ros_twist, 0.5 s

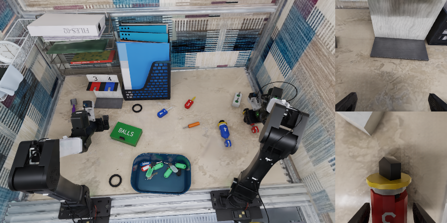R 363 -473 25, 34 3 -94, 10 -99 0, 59. L 394 295 67, 84 -5 -54, -3 -100 4, 93. Camera -148 -19 889, 56 -3 -83, -6 -100 0

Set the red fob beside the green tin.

right_twist: {linear: {x: 0.001, y: 0.001, z: 0.000}, angular: {x: 0.00, y: 0.00, z: -0.01}}
right_gripper: {position: 0.000}
left_twist: {linear: {x: 0.000, y: 0.000, z: 0.000}, angular: {x: 0.00, y: 0.00, z: 0.00}}
left_gripper: {position: 0.032}
